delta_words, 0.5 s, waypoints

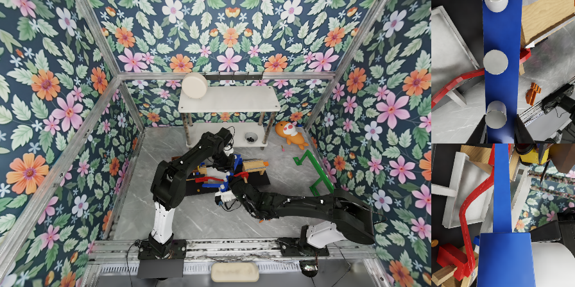R 76 753 390, -35 46 82, -36 -87 34, 19. L 75 758 437, 45 89 -11, 86 -46 -23, 28. Camera 908, 0 78 63, 100 0 0

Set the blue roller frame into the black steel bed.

R left 5 up 3 near 1 ccw 1 tipright 1 close 1 L up 2 away 1 tipaway 0 close 16
